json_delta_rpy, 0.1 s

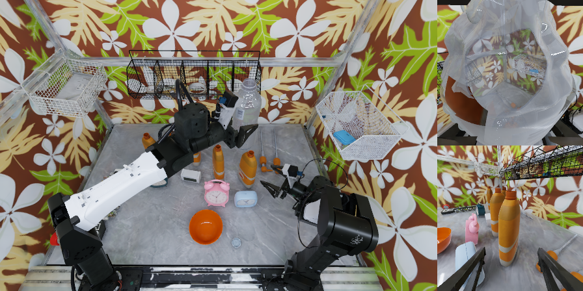R 340 -260 137, 57 82 -3, 82 -57 1, 84. L 367 -138 414, 57 -82 -9, -82 -57 0, 73. Camera -44 -58 800, 63 0 -78, 0 -100 0

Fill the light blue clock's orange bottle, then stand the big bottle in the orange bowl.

{"right": {"grip": 0.90}, "left": {"grip": 0.65}}
